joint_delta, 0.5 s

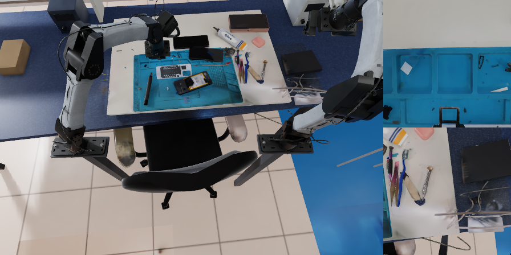R joints -13 78 98 -84 -6 -10, 277 -447 304, 44 0 -90, -2 -100 -2, 92. L joints -41 130 107 -52 -17 -43, 407 107 53, 37 5 -93, 7 -100 -3, 14. Camera -281 -17 815, 40 -2 -91, -2 -100 1

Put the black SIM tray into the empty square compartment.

L501492517506492497494
